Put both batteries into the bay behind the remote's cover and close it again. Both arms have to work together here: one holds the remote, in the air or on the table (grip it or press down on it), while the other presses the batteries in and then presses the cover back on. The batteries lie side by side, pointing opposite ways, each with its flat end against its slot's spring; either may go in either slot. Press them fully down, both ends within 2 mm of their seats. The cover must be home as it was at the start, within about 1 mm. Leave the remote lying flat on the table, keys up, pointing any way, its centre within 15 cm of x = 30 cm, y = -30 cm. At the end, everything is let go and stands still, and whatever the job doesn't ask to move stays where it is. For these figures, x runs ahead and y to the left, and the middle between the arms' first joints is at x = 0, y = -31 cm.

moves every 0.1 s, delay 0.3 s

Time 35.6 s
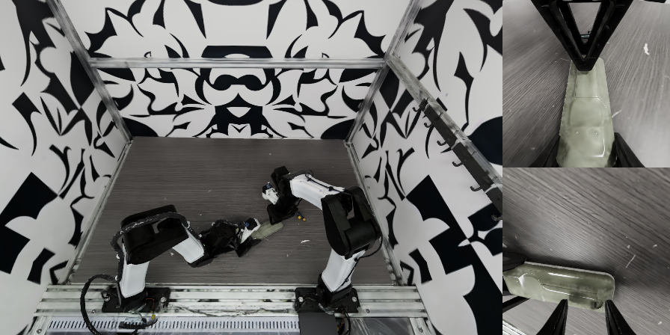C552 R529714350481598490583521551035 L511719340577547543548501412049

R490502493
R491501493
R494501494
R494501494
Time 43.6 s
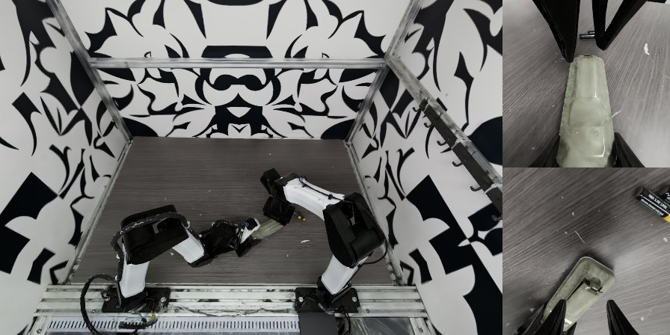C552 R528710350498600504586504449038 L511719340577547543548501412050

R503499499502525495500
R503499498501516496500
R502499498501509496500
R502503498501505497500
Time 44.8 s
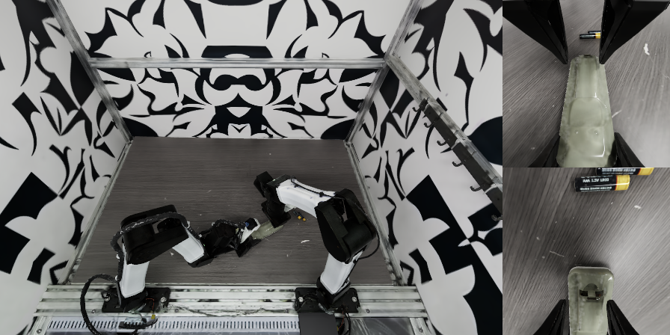C552 R528713350507600505552501415038 L511719340577547543548501412050

R503505495500501497500
R503505494500501497495
R503505494500501497495
R503504495499501497490
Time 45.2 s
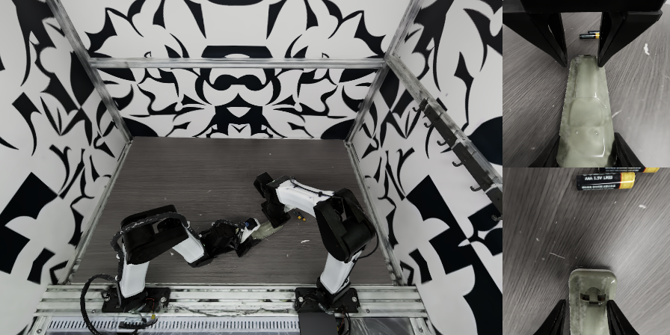C552 R528714351506600506552502415038 L511719340577547543548501412050

R502502498500501498490
R502501499500500499490
R501501500500500500490
R501502500500500500490
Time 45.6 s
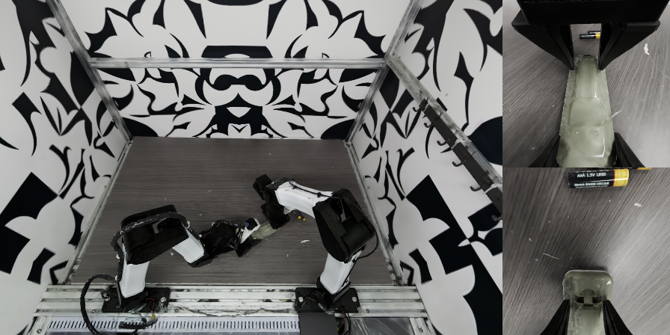C552 R528715350509599505551500414029 L511719340577547543548501412050

R501502499499500500490
R501502499499500500495
R501502499499500500495
R501502499499500500495
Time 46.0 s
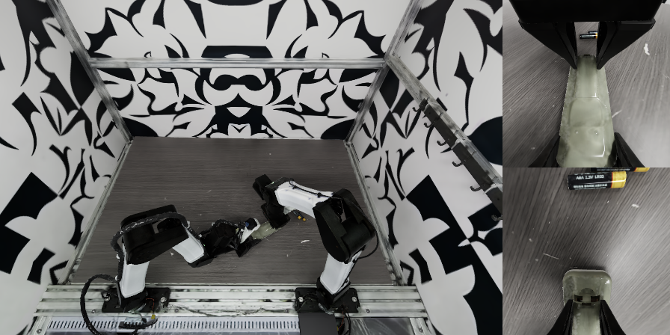C552 R529714350509599506551500414023 L511719340577547543548501412050

R501502499499500500505
R501502499
R500502499
R500502499
R500502499
R500502499
R500502499
R500502499
R500502499
R500502499
R499502499
R499502499
R502496500
R504491501
R507482500497500504500
R510472501495500508500
R522474492496500508500
R529476481497499507500
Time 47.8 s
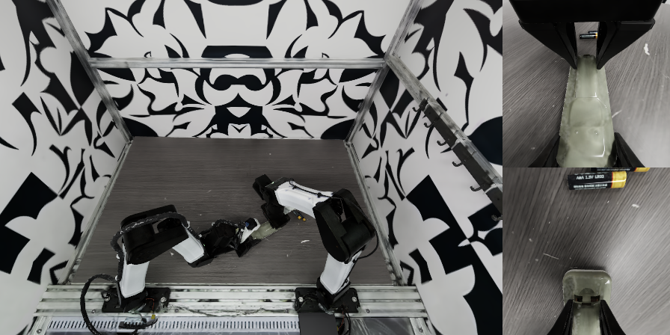C552 R529714350508600505551500414023 L511719340577547543548501412050

R531482474499497506500
R530487474500497505500
R521497483501497504500
R512503491502497504500
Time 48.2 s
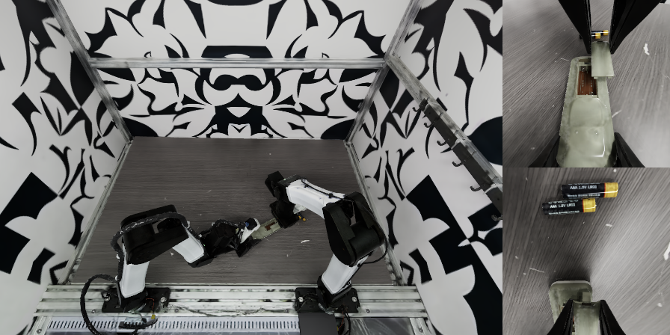C552 R537712347504600499549498413023 L511719340577547543548501412050

R503507499504497504500
R498508506505498504500
R495504510506498504500
R495502511506499504500
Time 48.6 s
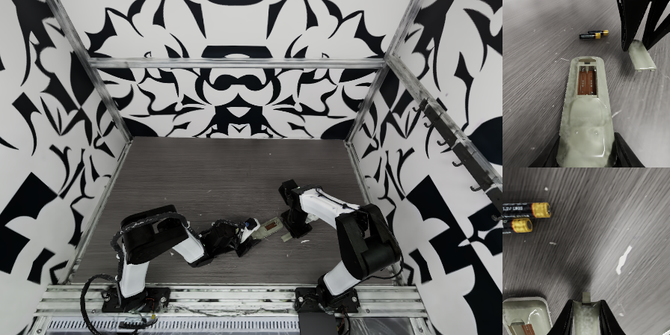C552 R545716338503600494550493414023 L511719340577547543548501412050

R496501510505499503500
R496500508504500503500
R497497508503500503500
R497496508503500503500
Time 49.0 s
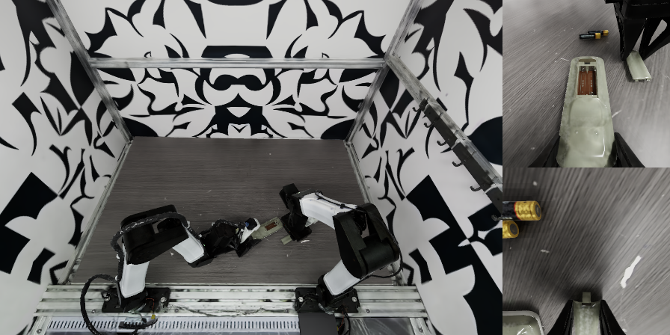C552 R545720338502600497551496414023 L511719340577547543548501412050

R497497508503500503500
R497497508503500502500
R497496508503500502500
R497496508503500502500
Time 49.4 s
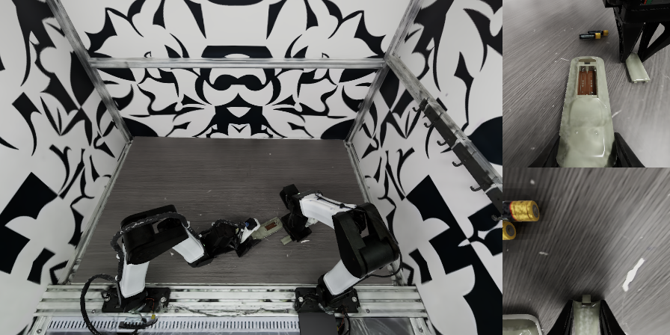C552 R545720338501600496551496414023 L511719340577547543548501412050

R497496508503500502500
R497496508503500502500
R497496508503500502500
R497497508503500502500
R497496508503500502500
R497496508503500502500
R497496508503500502500
R497497508503500502517
R497496508503500502517
R496497509504500503512
R493497514506499504500
R493497514506499504500
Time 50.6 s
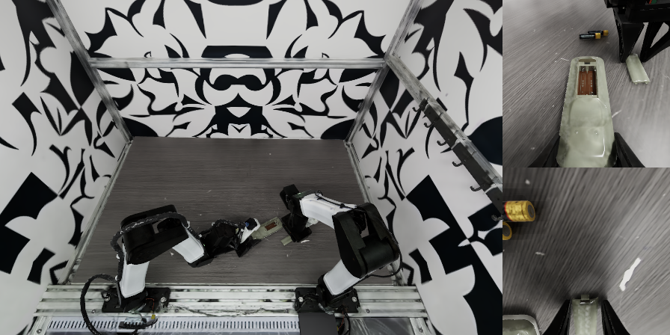C552 R546720336503600494551494414038 L511719340577547543548501412050

R493497514506499504500
R493490514506499504500
R493482514506500504500
R494472516507497505500
R495462516508494507500
R499461519513485511495
R503465518516476515495
R506473518520466515490
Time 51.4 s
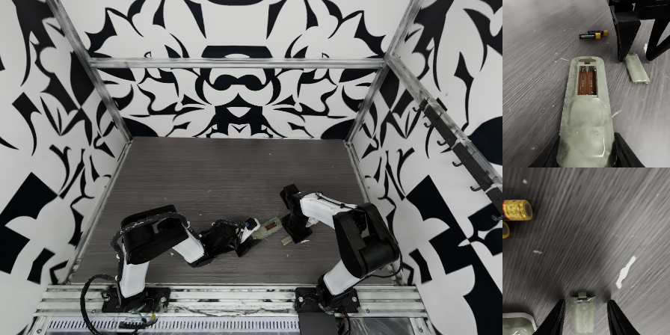C552 R545718338501600496552496415039 L511719340577547543548501412050

R507481517523460514490
R504484521529455512493
R503482527535453510500
R501479531541452506500
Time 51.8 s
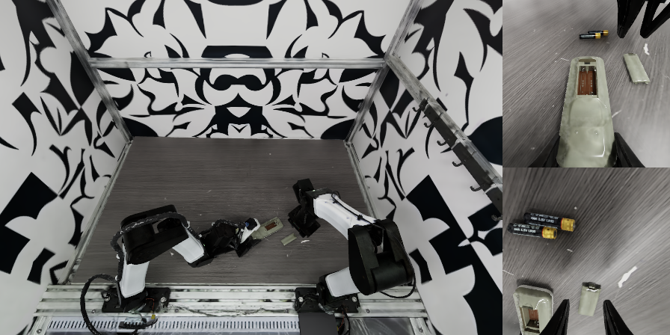C552 R550712341488599507569513429027 L511719340577547543548501412050

R501477534544452503500
R501475535547452498500
R503473536549454494500
R503472536551456490500
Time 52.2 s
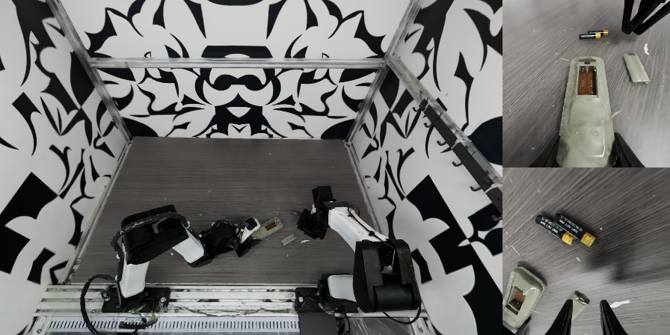C552 R554713343476595521586531460025 L511719340577547543548501412050

R504469537553457486500
R504470536551461484500
R504470535549465482500
R501477531541473486500
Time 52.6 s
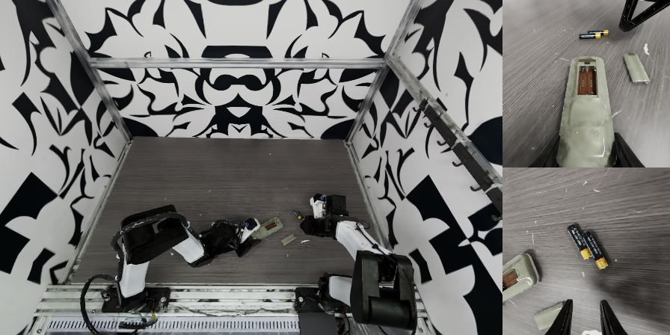C552 R557714347467585541594533508025 L511719340577547543548501412050

R499485527533480489500
R498488524524487494500
R499488522519492496500
R500480523518495498500
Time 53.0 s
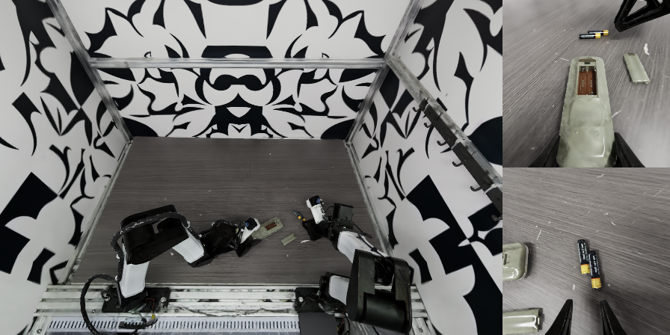C552 R559715350463574556590513542025 L511719340577547543548501412050

R500477521516496499500
R500476519514497500500
R499478517512497500500
R499479515510497501500
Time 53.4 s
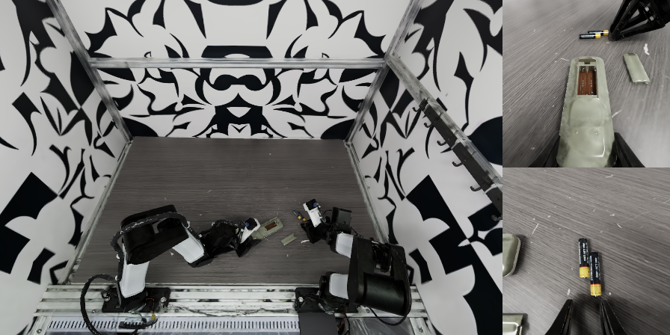C552 R559719352462571560587506549025 L511719340577547543548501412050

R499480514510497501500
R499482512509498500500
R500484511508498500500
R500487509506499500500
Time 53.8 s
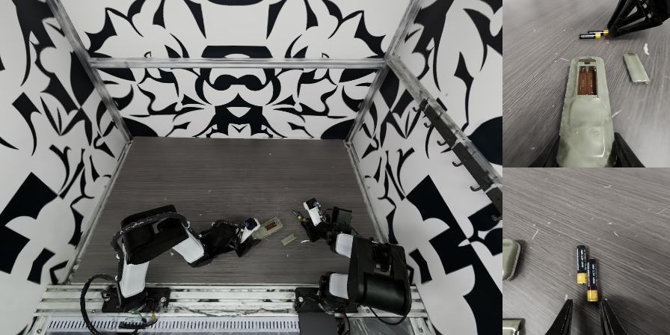C552 R558717353461568562586504550025 L511719340577547543548501412050

R500492506503499500500
R501495504
R501498502
hold
